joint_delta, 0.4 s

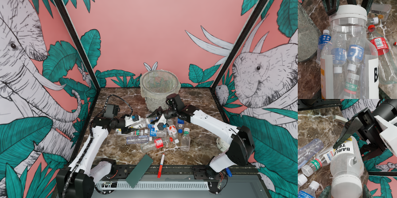R joints 42 90 74 -24 -46 -93, 234 64 247, -8 89 -44, 44 43 79, 38. L joints -13 60 53 -51 42 63, 225 155 203, 27 -73 -63, -96 -18 -20, 56. Camera -134 71 877, 65 0 -76, 0 -100 0

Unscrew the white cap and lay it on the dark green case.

R469458496439491485462 L544508501476528551460
